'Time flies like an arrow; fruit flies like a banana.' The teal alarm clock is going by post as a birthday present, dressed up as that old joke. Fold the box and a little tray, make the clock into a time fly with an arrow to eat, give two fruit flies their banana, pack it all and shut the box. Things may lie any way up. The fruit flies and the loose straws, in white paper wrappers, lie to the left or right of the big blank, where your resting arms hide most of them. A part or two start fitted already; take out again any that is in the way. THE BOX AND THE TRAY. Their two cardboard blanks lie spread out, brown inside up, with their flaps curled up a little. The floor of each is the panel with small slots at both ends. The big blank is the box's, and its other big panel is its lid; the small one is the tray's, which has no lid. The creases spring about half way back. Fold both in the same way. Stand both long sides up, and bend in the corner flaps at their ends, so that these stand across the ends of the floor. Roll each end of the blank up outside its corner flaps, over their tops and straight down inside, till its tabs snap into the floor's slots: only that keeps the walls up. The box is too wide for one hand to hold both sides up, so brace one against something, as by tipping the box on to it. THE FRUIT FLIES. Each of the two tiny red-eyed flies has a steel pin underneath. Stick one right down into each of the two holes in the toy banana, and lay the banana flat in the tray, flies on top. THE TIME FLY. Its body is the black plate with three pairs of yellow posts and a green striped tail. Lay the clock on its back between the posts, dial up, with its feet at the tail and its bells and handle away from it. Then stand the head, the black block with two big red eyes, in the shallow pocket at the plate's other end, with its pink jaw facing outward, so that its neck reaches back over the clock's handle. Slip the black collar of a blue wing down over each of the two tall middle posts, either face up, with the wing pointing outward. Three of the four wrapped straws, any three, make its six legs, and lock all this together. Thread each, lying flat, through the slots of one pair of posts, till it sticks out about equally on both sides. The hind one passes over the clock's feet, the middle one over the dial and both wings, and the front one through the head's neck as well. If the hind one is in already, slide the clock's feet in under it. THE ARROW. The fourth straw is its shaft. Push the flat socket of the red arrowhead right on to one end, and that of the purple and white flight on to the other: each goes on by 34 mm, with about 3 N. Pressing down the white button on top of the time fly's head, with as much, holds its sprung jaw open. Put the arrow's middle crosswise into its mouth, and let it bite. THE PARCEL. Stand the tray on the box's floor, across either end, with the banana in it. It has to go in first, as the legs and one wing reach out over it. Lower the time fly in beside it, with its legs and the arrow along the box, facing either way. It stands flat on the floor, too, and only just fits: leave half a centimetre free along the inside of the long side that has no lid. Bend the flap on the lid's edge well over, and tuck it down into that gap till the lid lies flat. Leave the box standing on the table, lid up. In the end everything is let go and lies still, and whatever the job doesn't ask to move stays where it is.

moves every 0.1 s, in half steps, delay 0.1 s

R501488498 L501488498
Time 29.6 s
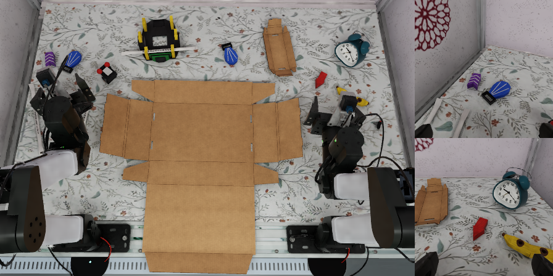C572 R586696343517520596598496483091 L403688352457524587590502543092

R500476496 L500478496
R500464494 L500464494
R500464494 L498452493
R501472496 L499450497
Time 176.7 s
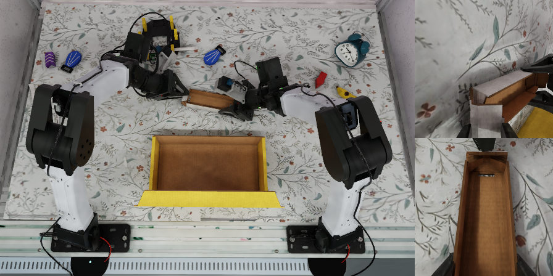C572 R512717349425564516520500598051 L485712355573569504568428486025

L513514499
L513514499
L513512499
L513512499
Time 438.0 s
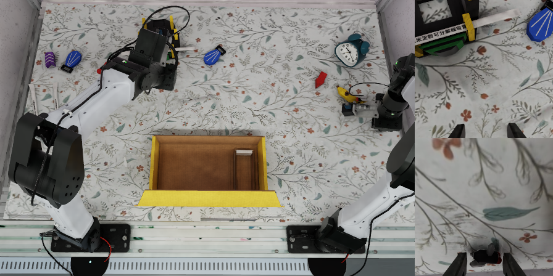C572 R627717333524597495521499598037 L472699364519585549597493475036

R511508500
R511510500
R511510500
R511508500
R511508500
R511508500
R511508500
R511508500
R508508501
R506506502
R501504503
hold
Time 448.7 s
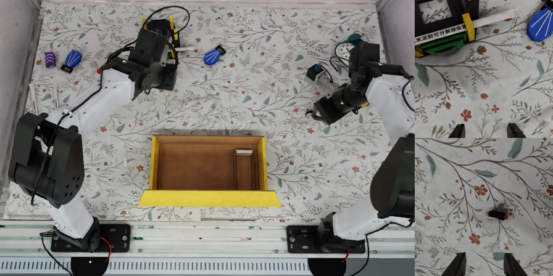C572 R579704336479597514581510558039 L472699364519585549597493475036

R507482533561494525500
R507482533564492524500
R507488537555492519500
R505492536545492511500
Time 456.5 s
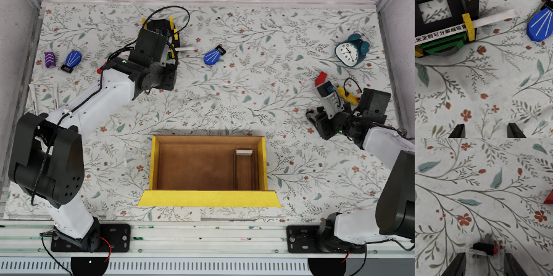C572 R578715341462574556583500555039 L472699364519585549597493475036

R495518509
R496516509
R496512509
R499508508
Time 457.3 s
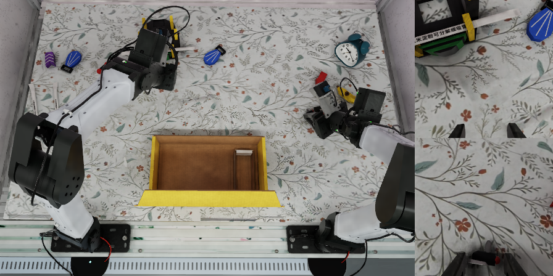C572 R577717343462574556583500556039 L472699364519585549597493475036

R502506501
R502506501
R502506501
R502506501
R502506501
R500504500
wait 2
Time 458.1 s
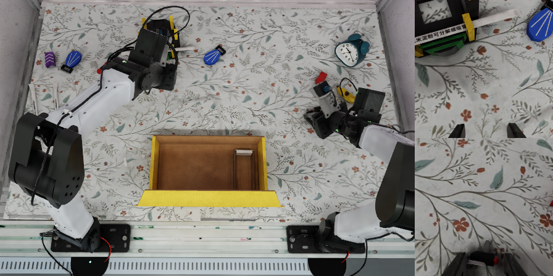C572 R577718343463574556583500555039 L472699364519585549597493475036

hold
hold
R500500500500500500495
R500500500500500500495
R500500500500500500495
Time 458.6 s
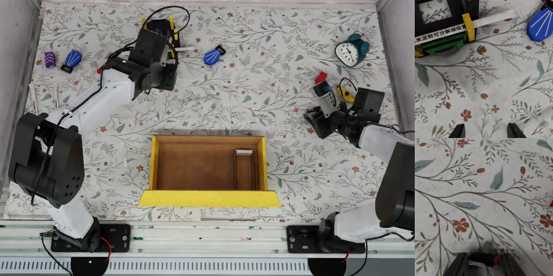C572 R577718343463574556584500555037 L472699364519585549597493475036

R500500500500500500495
R500500500500500500495
R500500500500500500495
R500500500500500500495
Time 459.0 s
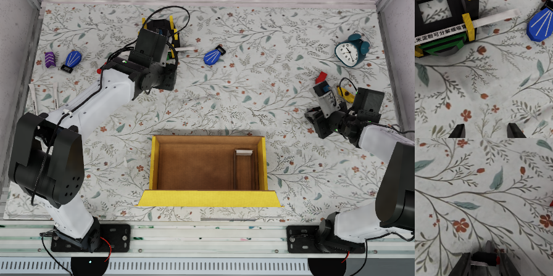C572 R577718343463574556584500555030 L472699364519585549597493475036

R500500500500500500495
R500500500500500500495
R500500500500500500509
hold
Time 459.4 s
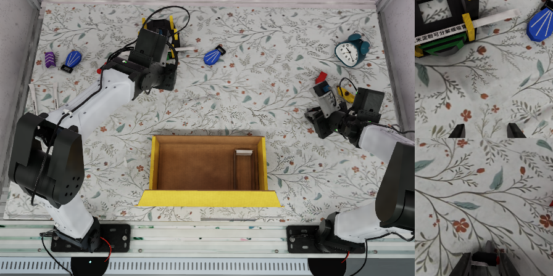C572 R577718343463574556584500555029 L472699364519585549597493475036

hold
hold
R505464504496506505500
R509426505490514509500
R515418512484524515500
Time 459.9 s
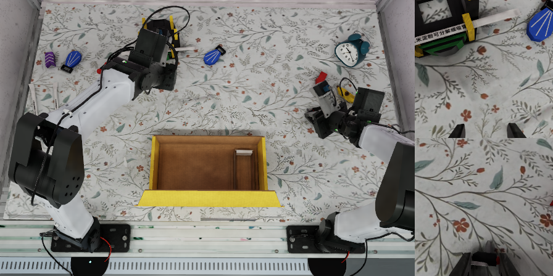C572 R577717343463575555584502554029 L472699364519585549597493475036

R521422519481532521500
R522456510473536526500
R525482501465540530500
R525492501463542529500
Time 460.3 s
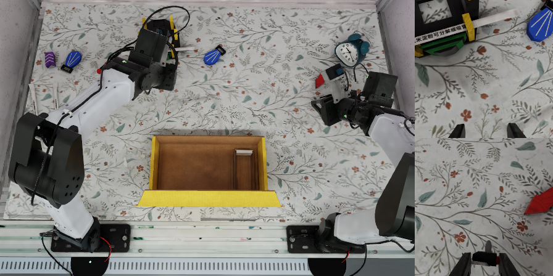C572 R579706347464575555590513542029 L472699364519585549597493475036

R524494505465542530500
R525492507468542528500
R529490509468544528500
R528488511469544527500
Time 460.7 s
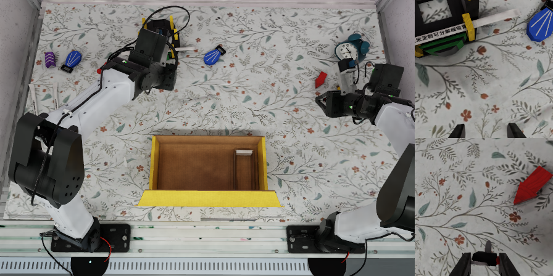C572 R582706348464579549593530520029 L472699364519585549597493475036

R528486511469544527500
R527486508469544527500
R528488506469544527500
R528490504469544527500
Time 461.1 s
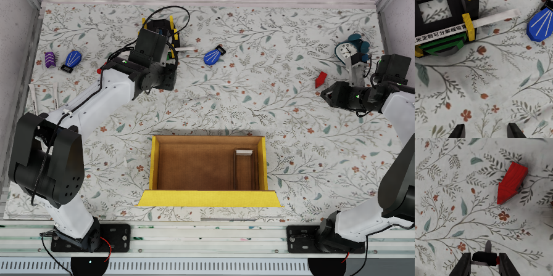C572 R586704351464581546590543496029 L472699364519585549597493475036

R528490504469544527500
R526488504469544527500
R526486504469544525500
R525486503469544525500
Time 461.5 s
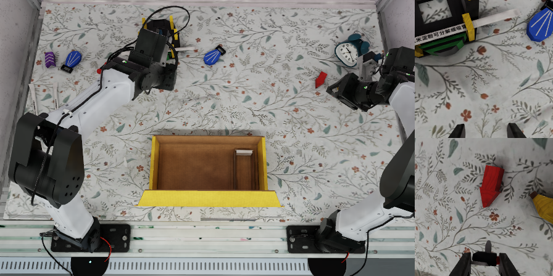C572 R589703353463583542581550471029 L472699364519585549597493475036

R525488503467544524500
R525488501467546526500
R526488499467546526500
R527488497467546524500
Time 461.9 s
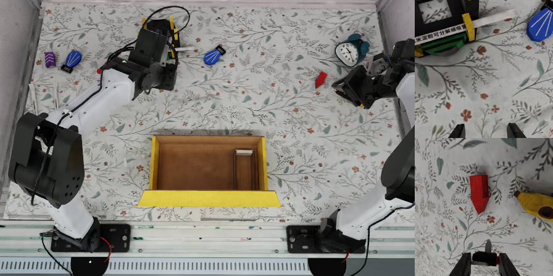C572 R593702355463585538567553448029 L472699364519585549597493475036

R524488498467546524500
R524488498467544524500
R523490496466544523500
R524488494466546523500
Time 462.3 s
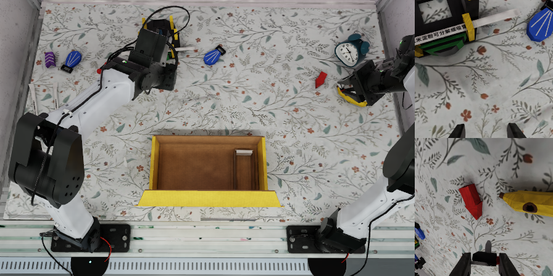C572 R596701356462586534548550428029 L472699364519585549597493475036

R522488493466546523500
R523488491466546523500
R524488492466546521500
R523490490464546523500
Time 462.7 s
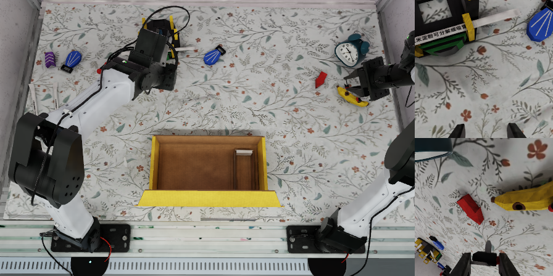C572 R599700358461587531530544415029 L472699364519585549597493475036

R521490489464546523500
R521494489464546523500
R520496486464546523500
R516504487470538518500
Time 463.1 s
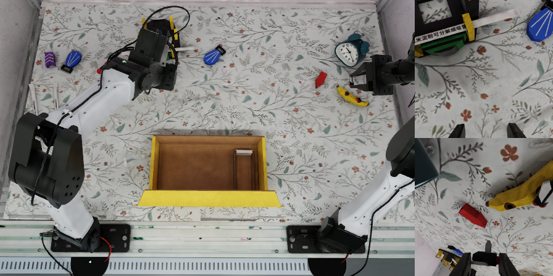C572 R602699359459587527507533406029 L472699364519585549597493475036

R510510485475528514500
R506512485481520512500
R507514488483516511500
R510514491486516510500
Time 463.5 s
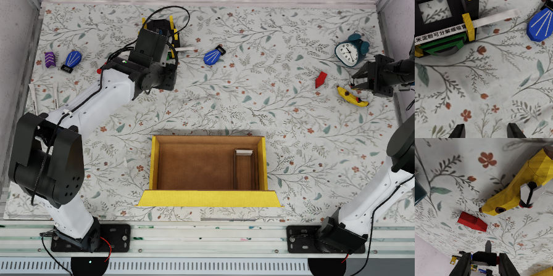C572 R604701358458587524489521403029 L472699364519585549597493475036

R512512492488514508500
R509506493491512507500
R508502495493508506500
R506498496496506505500
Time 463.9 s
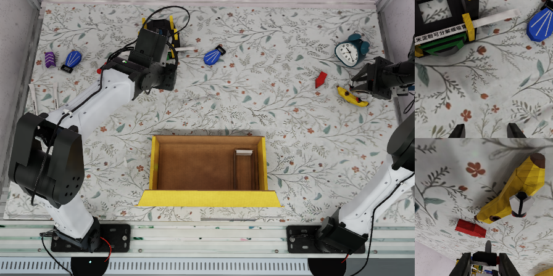C572 R605703358457587522484516403029 L472699364519585549597493475036

R506498496497504503500
R506496496
R507496494
R505496493
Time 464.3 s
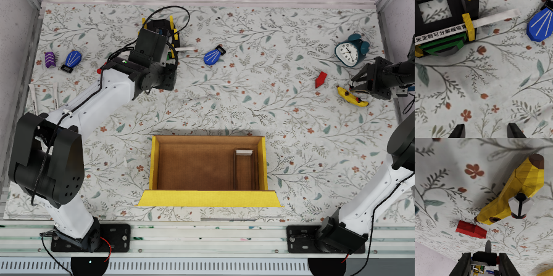C572 R605704358457587522482516403029 L472699364519585549597493475036

R505496493
R505496493
R505496493
R505496493
R505496493
R505496493
R505496493
R505496493
R502496494
R500498496
hold
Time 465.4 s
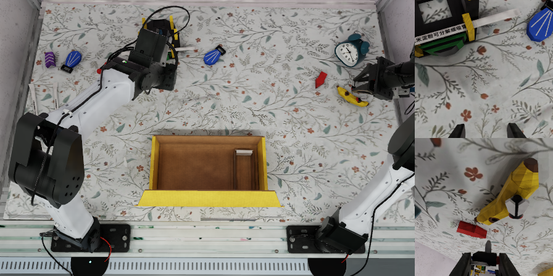C572 R606703358457587522481515403029 L472699364519585549597493475036

hold
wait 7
R499506502497502501500
R497514501
R497518501494504500500
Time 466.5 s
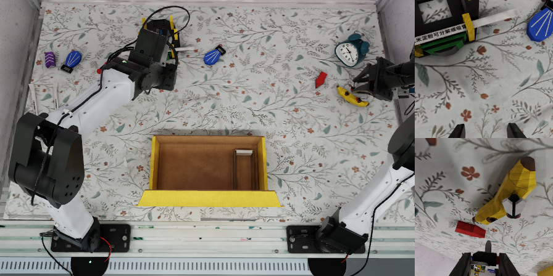C572 R605704357456587521481514403029 L472699364519585549597493475036

R497520501494504500500
R499522502494506500500
R499522502492506499500
R499518502494504498500
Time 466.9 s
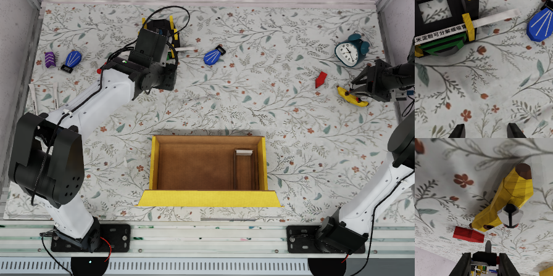C572 R605706357455587519479510403029 L472699364519585549597493475036

R501512503
R503506503
R503504503
R503504503
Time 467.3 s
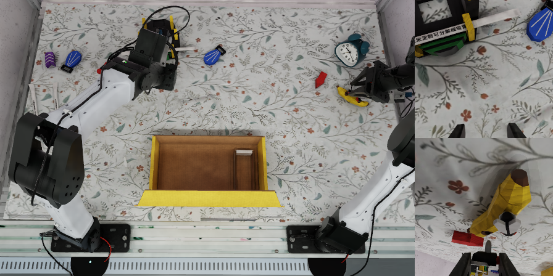C572 R605708357455587518477508403029 L472699364519585549597493475036

R503504503
R503504503
R503504503
R503504503
R502504501
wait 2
